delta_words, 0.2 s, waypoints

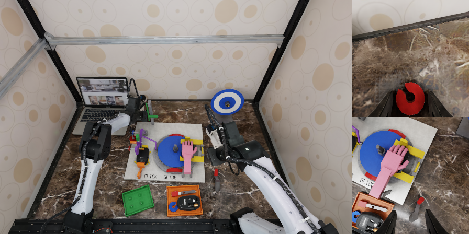R 155 678 378, -19 87 46, 93 0 38, 42. L -193 863 753, 19 71 68, 96 0 -27, 51. Camera 879, 0 76 65, 100 0 0

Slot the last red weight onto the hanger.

R right 0 ccw 1 open 1 L right 0 tipaway 1 close 18
